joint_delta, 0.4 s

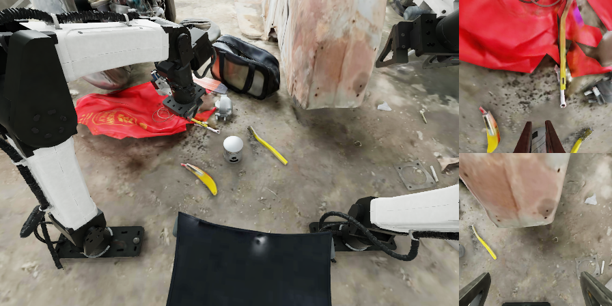R joints -14 77 99 -85 -6 -11, 272 -358 312, 47 0 -88, -2 -100 -1, 93. L joints -34 111 91 -65 -4 -86, 326 106 101, 10 1 -99, 79 -61 8, 14. Camera -94 4 560, 53 -2 -84, -2 -100 1

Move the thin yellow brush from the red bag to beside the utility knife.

R500500500500500500501 L570663688431416522516
